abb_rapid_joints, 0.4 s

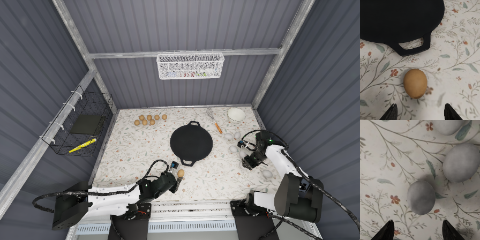R joints -13 73 46 -57 -6 -43, 212 -333 79, 12 9 -99, 52 -86 -1, 54. L joints -69 60 17 -1 -20 -28, 151 70 72, 56 -51 -65, -58 -81 13, 53. Camera -132 45 890, 64 0 -77, -2 -100 -2
T_ROB_R: MoveAbsJ [-12.6,73.3,45.5,-56.5,-6.3,-43.5], vmax, fine, tool0;
T_ROB_R: g_MoveTo 53.9;
T_ROB_L: MoveAbsJ [-69.2,60.0,16.7,-1.2,-20.2,-28.4], vmax, fine, tool0;
T_ROB_L: g_MoveTo 53.2;

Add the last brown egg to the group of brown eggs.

T_ROB_R: g_MoveTo 54.7;
T_ROB_L: MoveAbsJ [-67.5,73.7,22.2,0.1,-20.6,-29.4], vmax, fine, tool0;
T_ROB_L: g_MoveTo 53.4;
